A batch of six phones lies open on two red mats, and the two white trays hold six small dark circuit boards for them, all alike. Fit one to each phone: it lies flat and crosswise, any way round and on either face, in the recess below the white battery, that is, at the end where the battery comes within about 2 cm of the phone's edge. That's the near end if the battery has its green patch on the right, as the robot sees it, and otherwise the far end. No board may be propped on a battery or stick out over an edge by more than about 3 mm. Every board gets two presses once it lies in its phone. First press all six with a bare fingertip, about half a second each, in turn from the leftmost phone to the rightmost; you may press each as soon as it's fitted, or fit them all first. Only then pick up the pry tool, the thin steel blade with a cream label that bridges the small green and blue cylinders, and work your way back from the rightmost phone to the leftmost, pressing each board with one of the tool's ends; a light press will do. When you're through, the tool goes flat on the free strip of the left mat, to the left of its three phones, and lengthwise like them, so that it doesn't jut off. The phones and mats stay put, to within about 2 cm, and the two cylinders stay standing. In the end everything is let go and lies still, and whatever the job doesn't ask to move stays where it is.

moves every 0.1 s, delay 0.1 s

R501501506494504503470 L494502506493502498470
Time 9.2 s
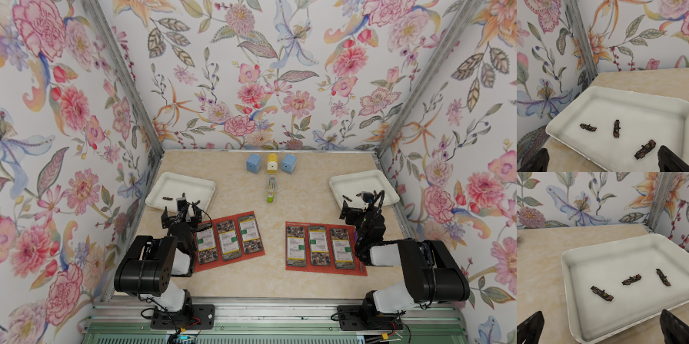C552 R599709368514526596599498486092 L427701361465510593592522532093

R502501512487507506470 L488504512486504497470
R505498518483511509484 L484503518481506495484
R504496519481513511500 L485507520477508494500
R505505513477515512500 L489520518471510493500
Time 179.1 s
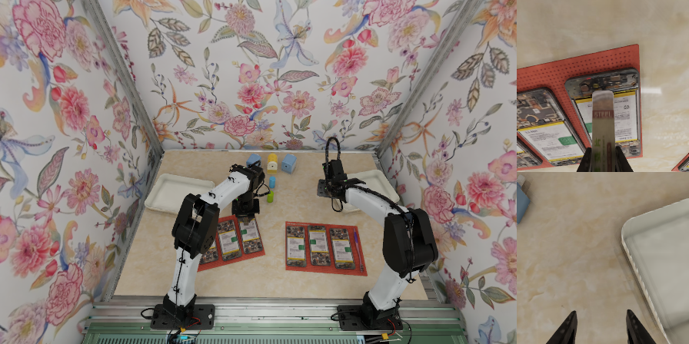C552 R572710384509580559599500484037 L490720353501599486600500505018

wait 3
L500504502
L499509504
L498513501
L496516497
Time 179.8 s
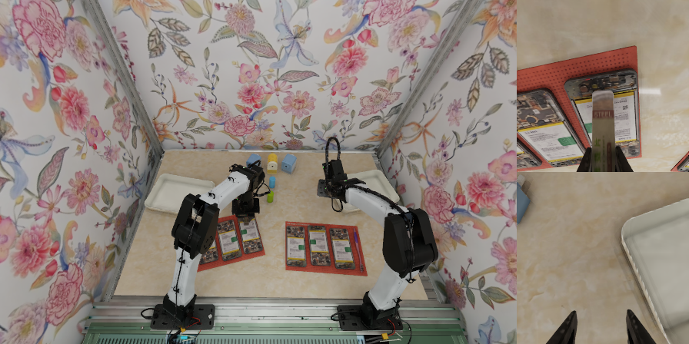C552 R572710384509580559599500484037 L491720354501599487600499505018

L495517494
L496512496
L497510497
L497509498
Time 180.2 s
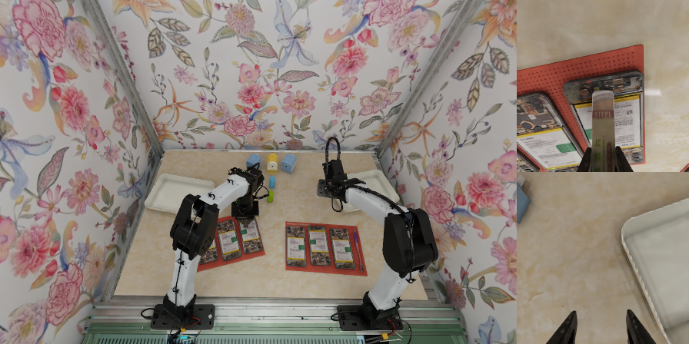C552 R572710384509580559599500484037 L490723353502599488600499505018

L499503501
L500497504
L500488504
L500482503
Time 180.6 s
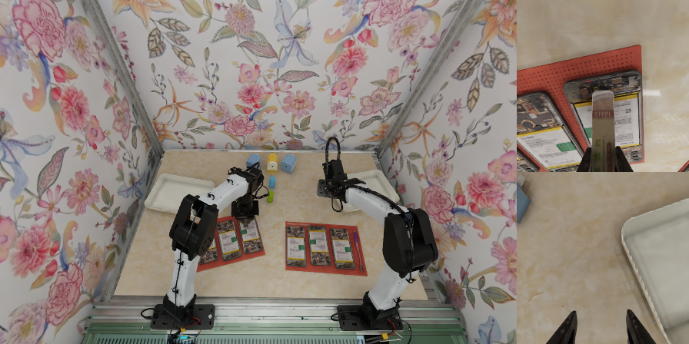C552 R572710384509580559599500484037 L490721353503599489600498505018

L494484487496499502490
L489486473496499503490
L486491459496499503490
L486493453497498502490
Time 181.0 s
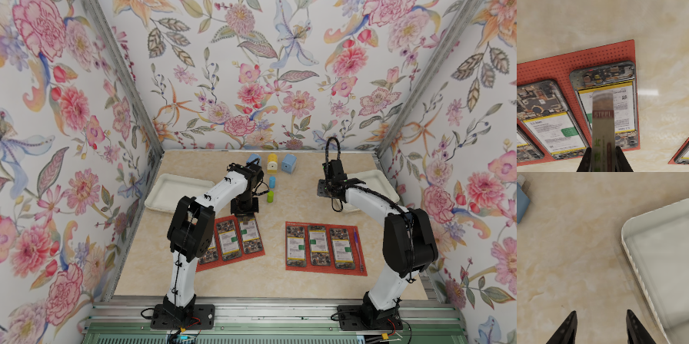C552 R572710384509580559599500484037 L489716351502599489600498506018

L488498452
L494503469
L495505472
L495506471500498500490
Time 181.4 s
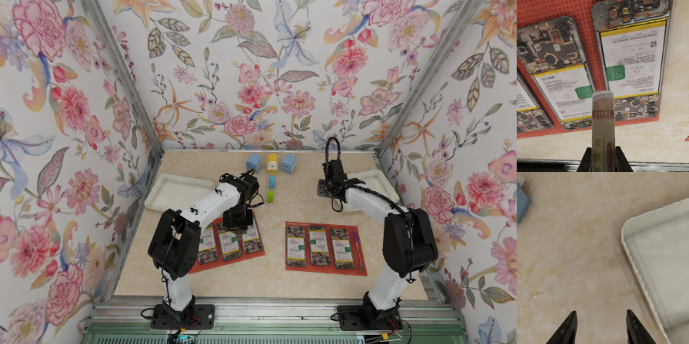C552 R572710384509580559599500484037 L485713337501599487600500507018

L491506460
L495503472
L495503474501498499490
L496506475
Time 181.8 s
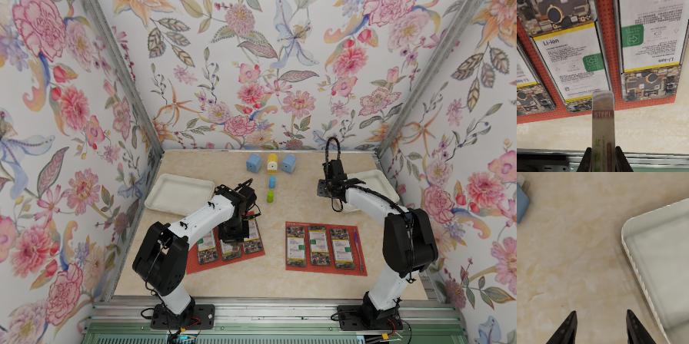C552 R572710384509580559599500484037 L482713326502599487600499508018

L493508470
L495505474499498501490
L497505482
L498510487
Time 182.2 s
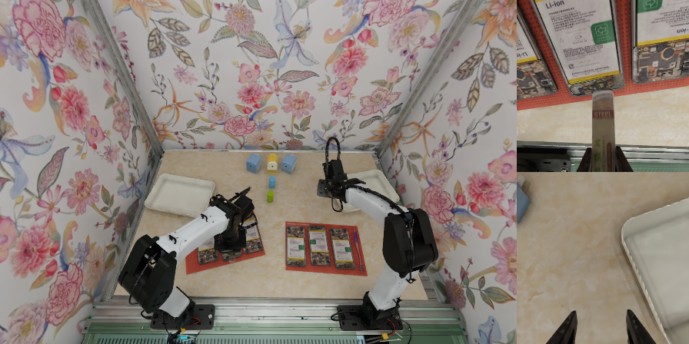C552 R572710384509580559599500484037 L480713317503599488600498509018

L499513491
L499515493
L500513494
L500512495
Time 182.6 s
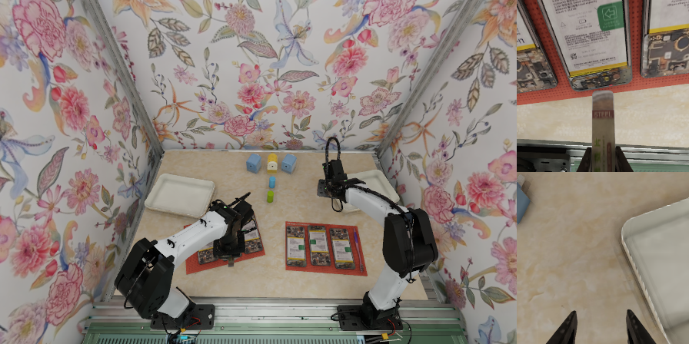C552 R572710384509580559599500484037 L479716314502599487599499511018

L500512495
L500512495
L500510495
L501507497
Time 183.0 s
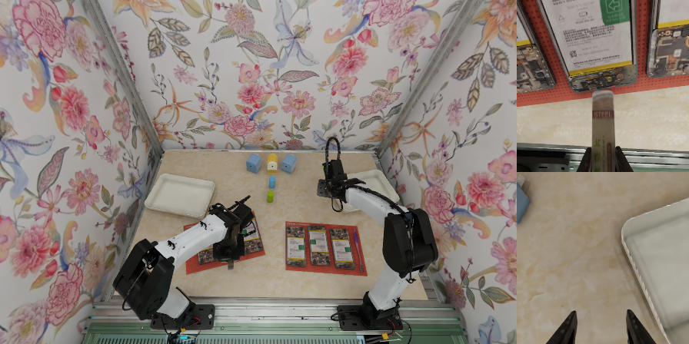C552 R572710384509580559599500484037 L478718313502599488599499511018

L501505498
L501505499
L500505498
L500505498
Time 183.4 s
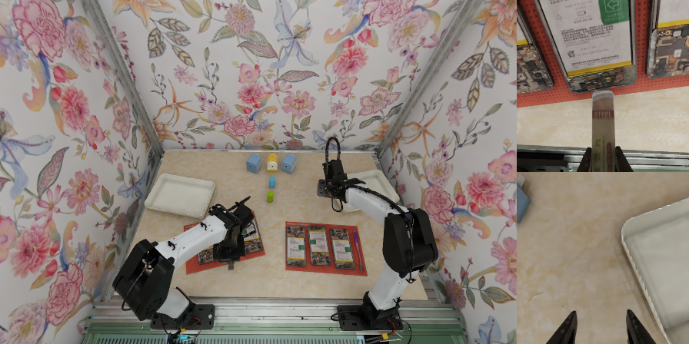C552 R572710384509580559599500484037 L479718313503599488599499511018

L499505497
L499504498
L499503499
hold
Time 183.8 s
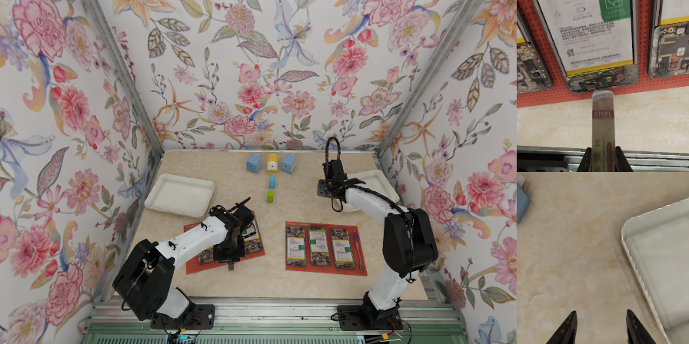C552 R572710384509580559599500484037 L478719313502599488599499511018

hold
hold
hold
hold
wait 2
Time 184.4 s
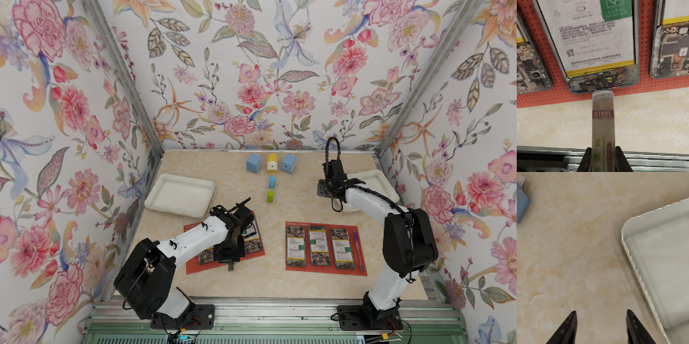C552 R572710384509580559599500484037 L478720312502599487599500511018

hold
L500505502
L501510504
L499513502
L498513499
L498509497
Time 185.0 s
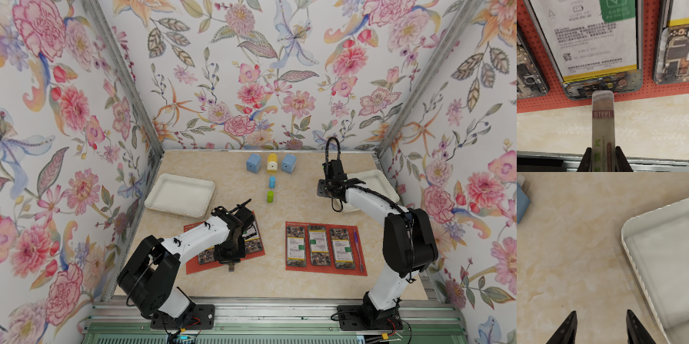C552 R572710384509580559599500484037 L478722313501599486599500511018

L498508497
L497508497
L497507498
L499502501
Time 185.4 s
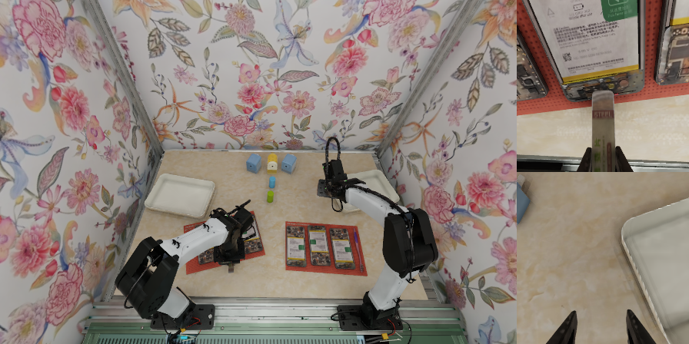C552 R572710384509580559599500484037 L478723312502599488599499511018

L501496503
L501488503
L501479503
L492474510
L482473517
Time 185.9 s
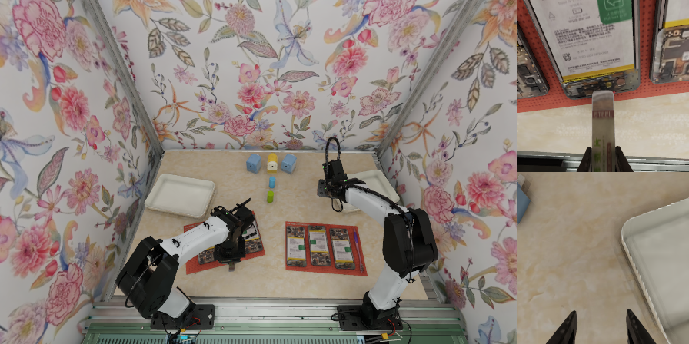C552 R572710384509580559599500484037 L479721313502599487599499511018

L471480524
L466486527
L465492528500505501490
L475496520500506501490
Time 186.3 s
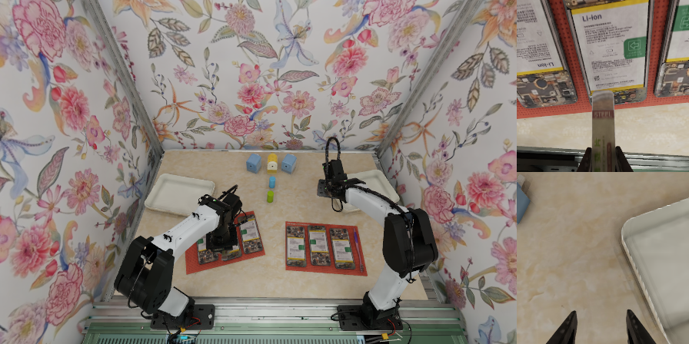C552 R572710384509580559599500484037 L471716322504599487599498515018

L475496521500506501490
L473495525500506501490
L468495531501505501490
L474495524501505502490
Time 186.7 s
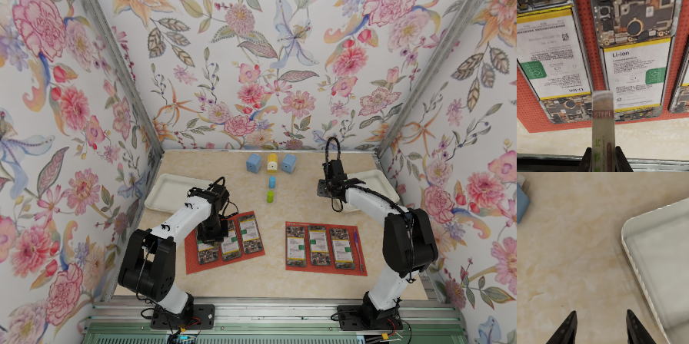C552 R572710384509580559599500484037 L463716329504599486599498514018

L475496521501506502490
L476496521501505501490
L476496523501505501490
L476496521500504501490
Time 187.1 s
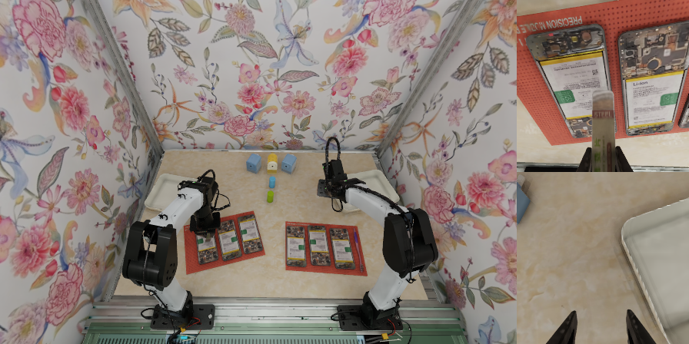C552 R572710384509580559599500484037 L456716336504599487599498513018

L482496516500504502490
L486499511500504501490
L489502507500503501490
L490504506
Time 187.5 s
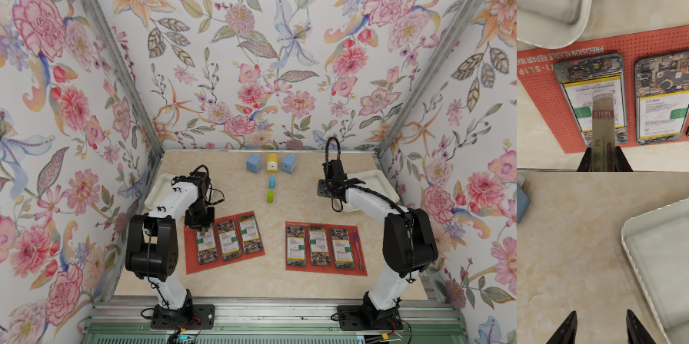C552 R572710384509580559599500484037 L451717341504599486599498511018

L492505508
L492505509
L492505509502502502490
L492505509502502502490
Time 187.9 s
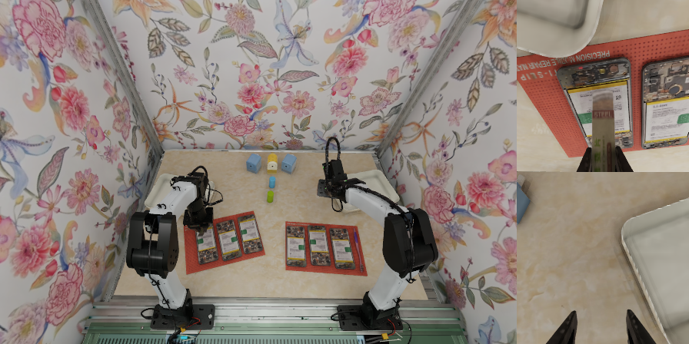C552 R572710384509580559599500484037 L449719342504599485599498510018

L493504508
L494502506
L495501505
L495499504
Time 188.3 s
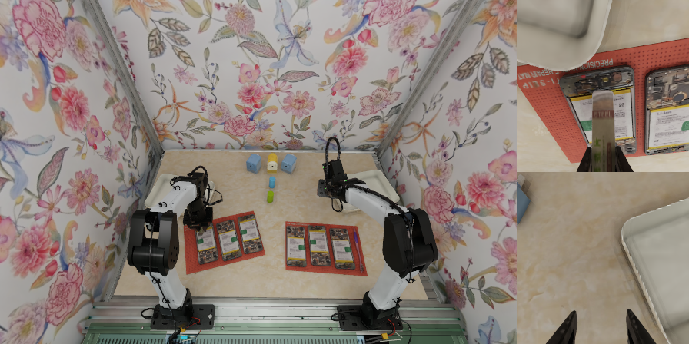C552 R572710384509580559599500484037 L448720343503599486600498510018

L495499503
L495499503
L496499503
L498499503
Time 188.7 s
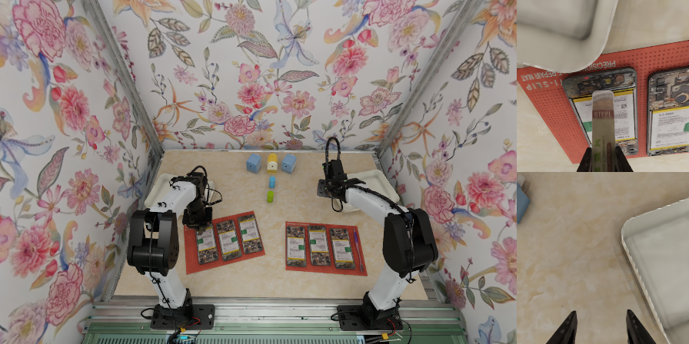C552 R572710384509580559599500484037 L448720343502599486600499509018

L499499502
L500499502
L500499502
L500499502
hold
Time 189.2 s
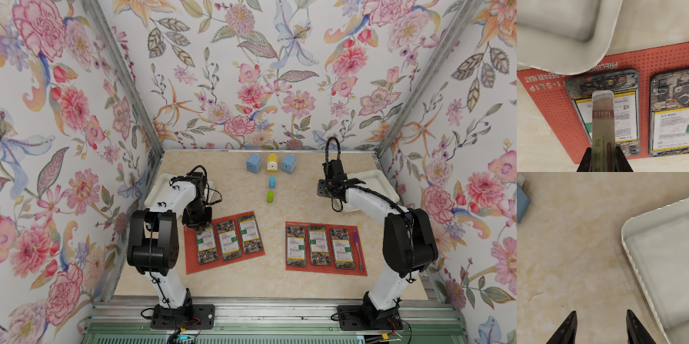C552 R572710384509580559599500484037 L447720344502599486600500508018

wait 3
L499505501
L498510502
L498513497
L499514491
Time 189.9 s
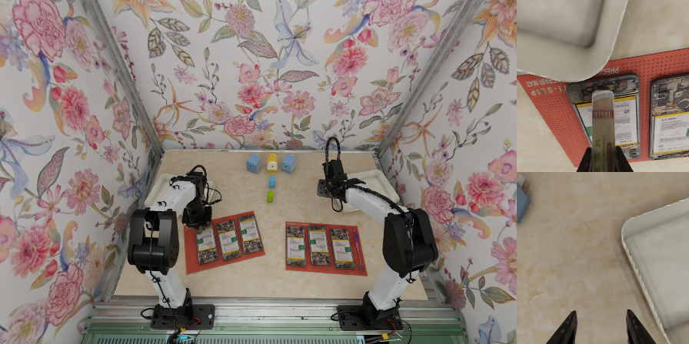C552 R572710384509580559599500484037 L447721345502599487600499509018

L500513487
L500509487
L500508488
L500508488
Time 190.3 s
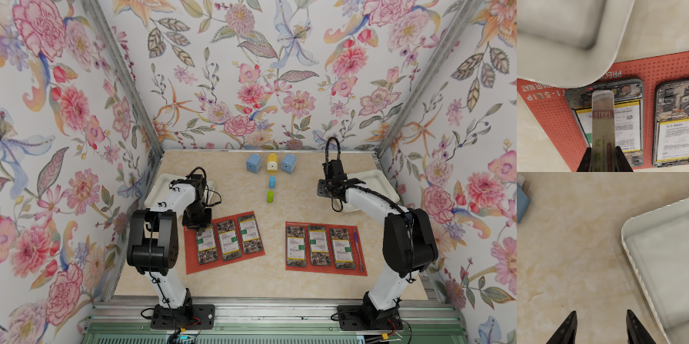C552 R572710384509580559599500484037 L447723344502599489600499509018

L500502493
L500496497
L500488497
L500479497
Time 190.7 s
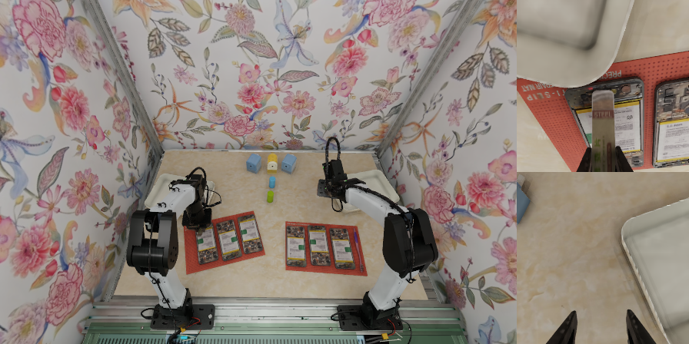C552 R572710384509580559599500484037 L447723344502599489600499509018

L497478491502499500490
L493481486505498501490
L490487481513497502490
L489493481519496504490
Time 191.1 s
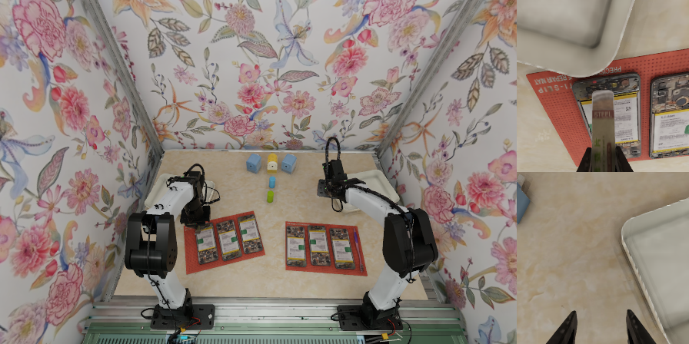C552 R572710384509580559599500484037 L445718344502600492599499510018

L489500485523495504490
L489504493526494505490
L488506499528494505490
L488505502530494505490
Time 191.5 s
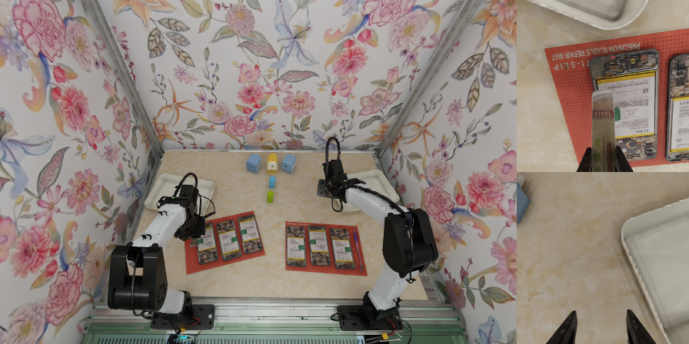C552 R572710384509580559599500484037 L442719335498600510599501513018

L487505505531493505490
L487504508531493504490
L488506509531493504490
L489507510531493504490
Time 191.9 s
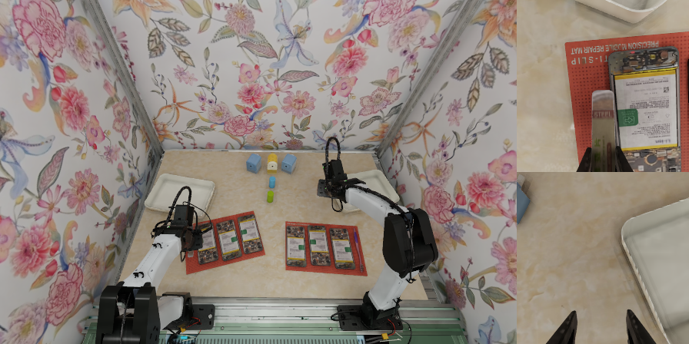C552 R572710384509580559599500484037 L438723331493594533598502518018

L492502513525495503490
L494501515520496502490
L496499517516497501490
L496503512513497501490
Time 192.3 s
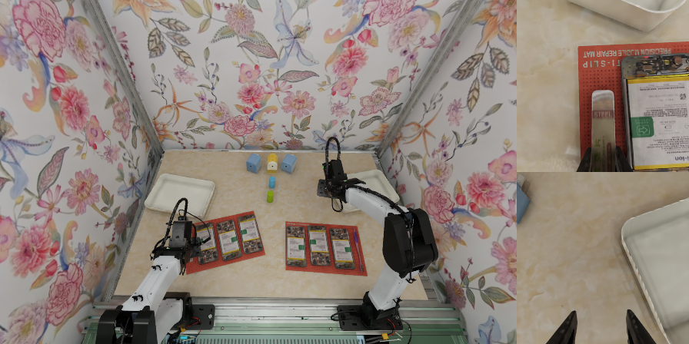C552 R572710384509580559599500484037 L436727331489587548598501521018

L497503509511497501490
L497500509510497500490
L498501508508498500490
L499503507507498500490
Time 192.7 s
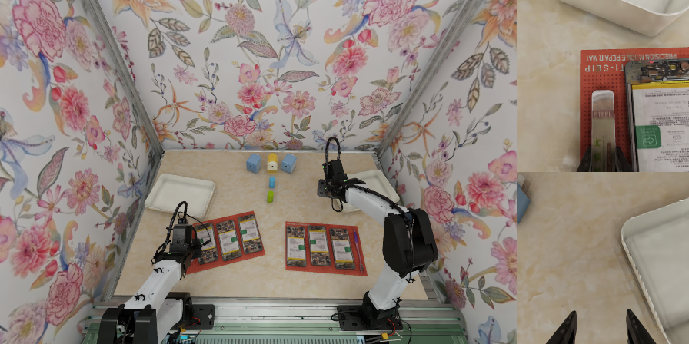C552 R572710384509580559599500484037 L435729332487584553597501523018

L499506506505499500490
L499504505505499500490
L500501505505499500490
L500499505505499500490
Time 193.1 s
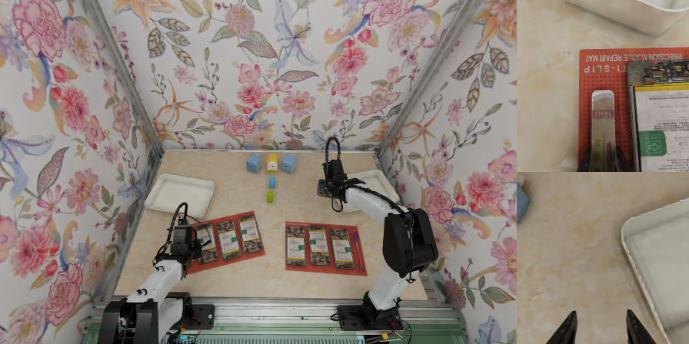C552 R572710384509580559599500484037 L435731333487583554597501523018

L500499503504499500490
L500499503504499500490
L500499503504499499490
L500499502504499499490
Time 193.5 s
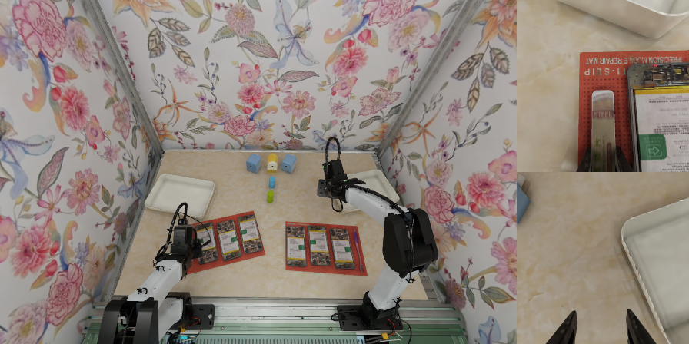C552 R572710384509580559599500484037 L435731333486582555597500523018

hold
hold
hold
hold
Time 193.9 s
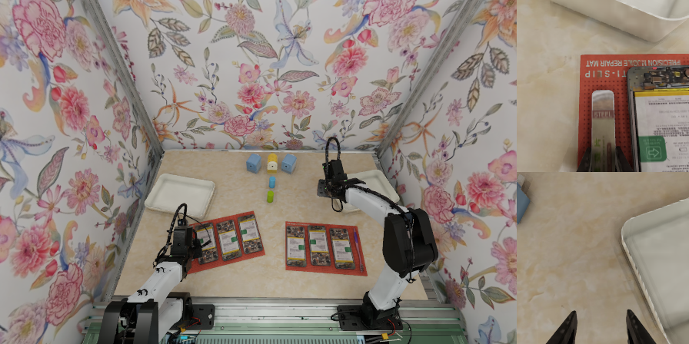C552 R572710384509580559599500484037 L435731334486581557597500524018

hold
hold
L500499500500500500514
L500499500500500500512
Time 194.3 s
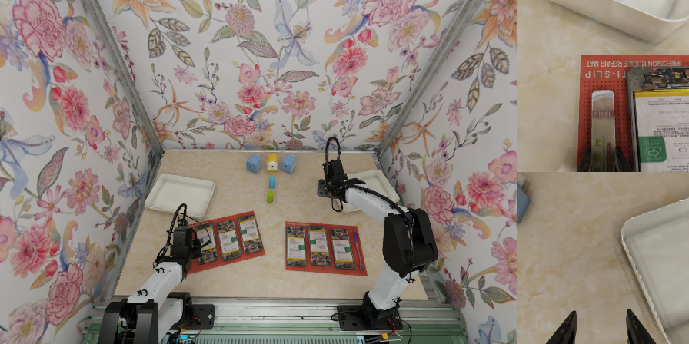C552 R572710384509580559599500484037 L435731334486581557597499524019

L500499500500500500509
hold
hold
hold
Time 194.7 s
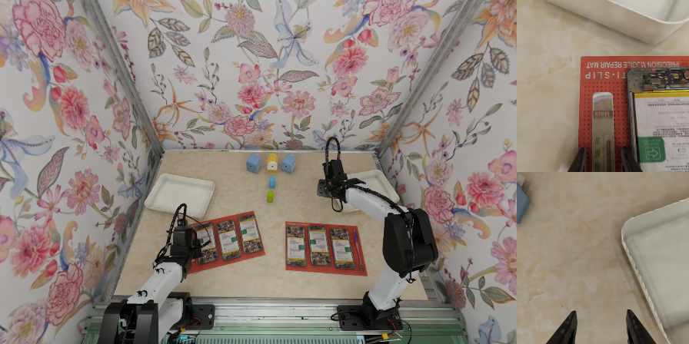C552 R572710384509580559599500484037 L435731334486581558597499524029

L501491498
L501482496
L502466494
L502456493
L502459490
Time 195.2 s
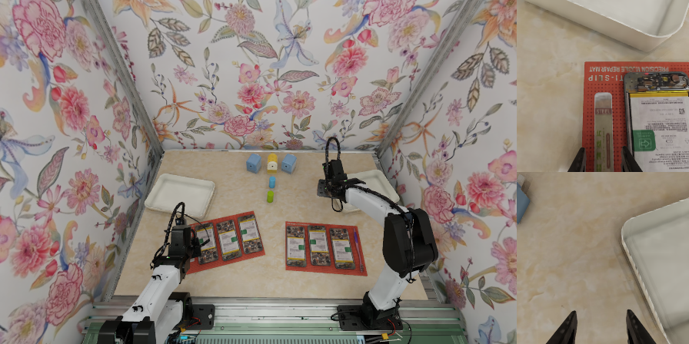C552 R572710384509580559599500484037 L435724333486579560597498525029

L502469486494500501500
L501487485492500501500
L500497487493500501500
L499501491495500501500
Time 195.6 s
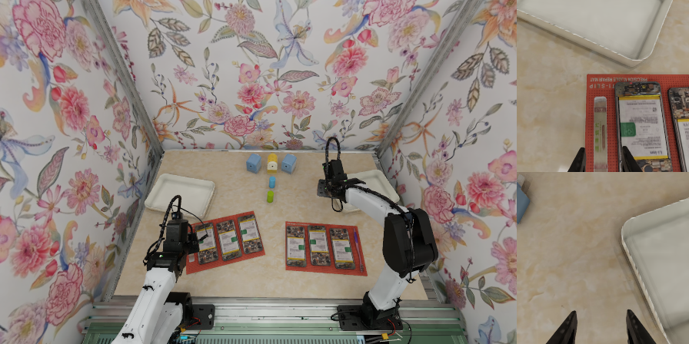C552 R572710384509580559599500484037 L436713332487579560597497524029

L499499496
L499497499
L499496501
L499495502
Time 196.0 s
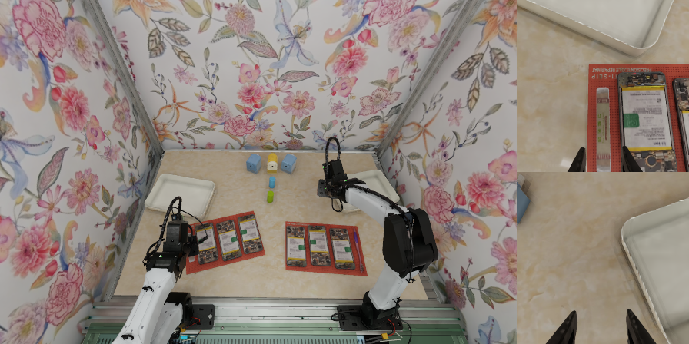C552 R572710384509580559599500484037 L436714330487581557597498525029

L499496502
L500498501
hold
hold
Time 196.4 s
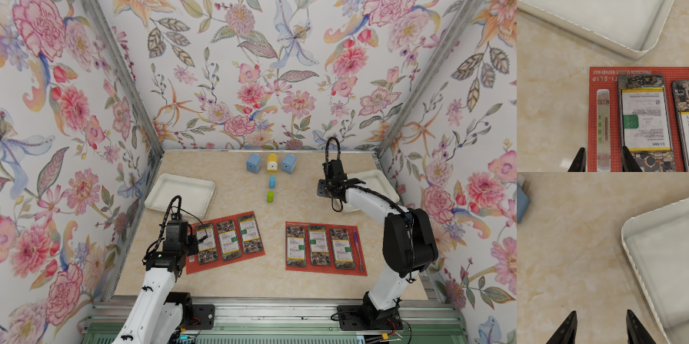C552 R572710384509580559599500484037 L436713330486581557597499525029

hold
hold
hold
hold
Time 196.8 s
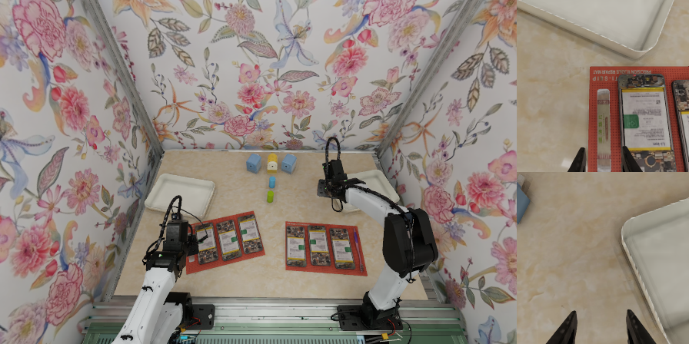C552 R572710384509580559599500484037 L436713330486581557597499525029

hold
hold
hold
hold
